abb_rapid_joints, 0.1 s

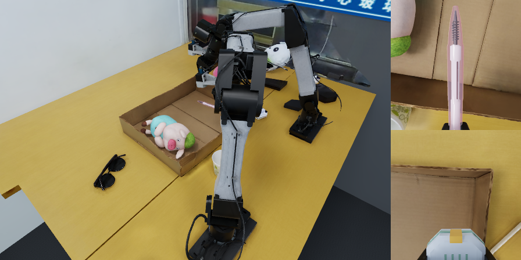R joints 16 116 102 -55 4 14, 459 -187 141, 36 3 -93, 3 -100 -2, 44. L joints -58 108 100 -76 -11 -65, 230 8 167, 22 2 -98, 14 -99 1, 10. Camera -134 586 651, 48 -58 -66, -77 -64 1
T_ROB_R: MoveAbsJ [16.4,115.8,101.7,-54.8,4.4,14.0], vmax, fine, tool0;
T_ROB_R: g_MoveTo 44.1;
T_ROB_L: MoveAbsJ [-57.7,108.0,99.8,-75.9,-11.0,-65.2], vmax, fine, tool0;
T_ROB_L: g_MoveTo 10.4;

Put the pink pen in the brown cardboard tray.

T_ROB_R: MoveAbsJ [19.1,120.4,106.3,-57.0,10.4,26.9], vmax, fine, tool0;
T_ROB_R: g_MoveTo 36.9;
T_ROB_L: MoveAbsJ [-53.9,115.2,106.4,-76.4,-10.2,-63.5], vmax, fine, tool0;
T_ROB_L: g_MoveTo 3.3;
